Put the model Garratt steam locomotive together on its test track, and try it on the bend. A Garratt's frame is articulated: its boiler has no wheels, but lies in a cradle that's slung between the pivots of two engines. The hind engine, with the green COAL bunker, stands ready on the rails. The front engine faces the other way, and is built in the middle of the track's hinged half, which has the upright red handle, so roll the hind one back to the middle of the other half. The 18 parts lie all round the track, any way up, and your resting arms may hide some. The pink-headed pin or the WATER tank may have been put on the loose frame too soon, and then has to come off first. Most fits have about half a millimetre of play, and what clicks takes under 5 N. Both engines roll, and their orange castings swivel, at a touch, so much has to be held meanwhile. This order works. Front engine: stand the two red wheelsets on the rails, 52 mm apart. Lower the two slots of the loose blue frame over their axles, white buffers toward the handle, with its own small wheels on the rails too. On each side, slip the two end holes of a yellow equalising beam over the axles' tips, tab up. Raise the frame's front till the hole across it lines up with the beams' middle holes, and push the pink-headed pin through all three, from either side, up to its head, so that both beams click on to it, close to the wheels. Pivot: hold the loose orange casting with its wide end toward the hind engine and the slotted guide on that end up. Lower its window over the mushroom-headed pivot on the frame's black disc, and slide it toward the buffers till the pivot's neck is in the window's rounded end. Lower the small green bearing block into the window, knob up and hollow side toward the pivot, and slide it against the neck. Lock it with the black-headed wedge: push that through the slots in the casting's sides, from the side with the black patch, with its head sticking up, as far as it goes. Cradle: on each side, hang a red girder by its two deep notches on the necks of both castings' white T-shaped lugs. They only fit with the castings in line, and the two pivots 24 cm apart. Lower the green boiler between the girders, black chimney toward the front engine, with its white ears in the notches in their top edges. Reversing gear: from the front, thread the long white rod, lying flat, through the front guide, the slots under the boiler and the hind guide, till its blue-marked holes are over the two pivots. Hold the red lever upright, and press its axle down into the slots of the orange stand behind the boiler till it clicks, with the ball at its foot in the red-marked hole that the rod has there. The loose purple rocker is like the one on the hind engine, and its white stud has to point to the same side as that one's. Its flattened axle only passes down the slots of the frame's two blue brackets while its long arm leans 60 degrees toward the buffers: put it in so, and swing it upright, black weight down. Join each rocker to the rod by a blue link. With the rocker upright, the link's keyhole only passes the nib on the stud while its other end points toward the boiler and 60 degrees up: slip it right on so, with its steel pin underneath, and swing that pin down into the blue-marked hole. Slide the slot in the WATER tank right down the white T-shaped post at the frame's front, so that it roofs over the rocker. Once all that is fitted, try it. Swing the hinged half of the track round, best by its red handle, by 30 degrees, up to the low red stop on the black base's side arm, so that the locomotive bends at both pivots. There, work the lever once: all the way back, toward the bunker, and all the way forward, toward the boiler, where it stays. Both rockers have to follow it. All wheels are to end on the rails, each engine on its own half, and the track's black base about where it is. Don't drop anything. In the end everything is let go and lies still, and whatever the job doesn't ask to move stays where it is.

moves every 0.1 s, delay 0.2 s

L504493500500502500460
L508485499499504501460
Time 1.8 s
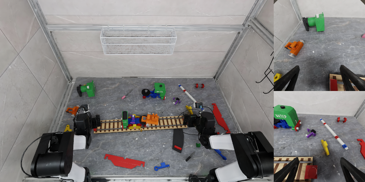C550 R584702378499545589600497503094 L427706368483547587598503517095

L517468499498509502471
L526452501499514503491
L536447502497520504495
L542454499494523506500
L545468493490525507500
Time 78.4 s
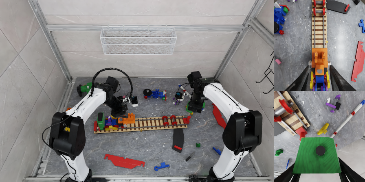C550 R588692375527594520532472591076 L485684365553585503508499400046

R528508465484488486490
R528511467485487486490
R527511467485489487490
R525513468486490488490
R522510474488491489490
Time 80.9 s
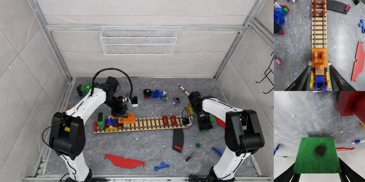C550 R605711358550587506500493600076 L485684365553585503508499400046

R500500496
R500500499
hold
hold
hold
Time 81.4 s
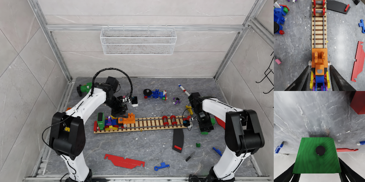C550 R605711356550586502500497600076 L485684365553585503508499400046

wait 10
R499502501
R498505501
R497508500500499501490
R497508499
R497509497
R497510495
R498512494
R497512495
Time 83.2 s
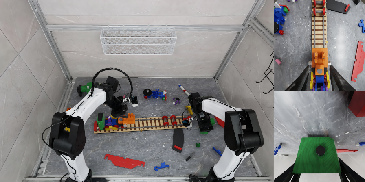C550 R605712356550586503500496600076 L485684365553585503508499400046

R497509496
R497506496
R497505495
R497505495
R497505495
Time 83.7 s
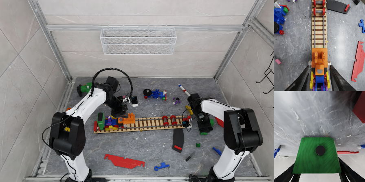C550 R605714356550586503500497600076 L485684365553585503508499400046

R498503496
R499502497
hold
hold
R500500500
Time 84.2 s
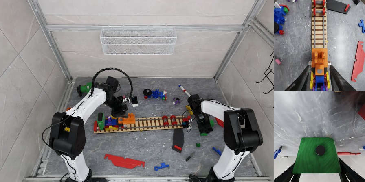C550 R605715355550587502500498600076 L485684365553585503508499400046

hold
hold
hold
R500500500500500500519
R500500500500500500519
R500500500500500500514
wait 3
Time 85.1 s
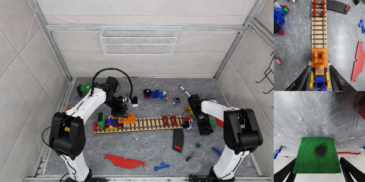C550 R605715355550587502500498600093 L485684365553585503508499400046

R498497501
R496494502
R493488503
R489481504
R487476505
R487473504
R487474505503504502500
R486474506505506503500
R481475513508511506500
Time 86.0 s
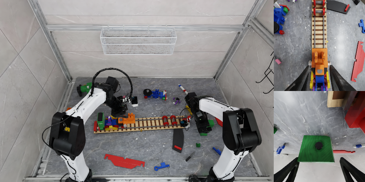C550 R601710356550587502498499600093 L485684365553585503508499400046

R477477518511514509500
R474481523513518512500
R472488523513520514500
R471494524513521515500
R470495525513522515500
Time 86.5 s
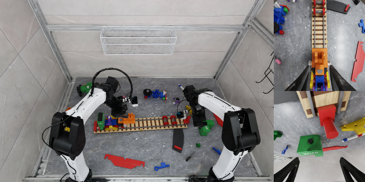C550 R593703364541591508513486598093 L485684365553585503508499400046

R469495527514522516500
R468494529514522516500
R467494531515522516500
R467494534517523517500
R467494535517523517500
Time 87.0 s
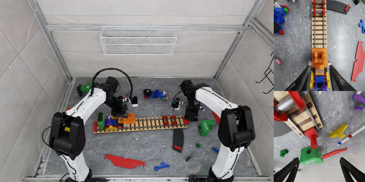C550 R582702372528595512538478590093 L485684365553585503508499400046

R467493537518523517500
R466493540519523517500
R465493541519523518500
R465492541519523518500
R465491543520523518500
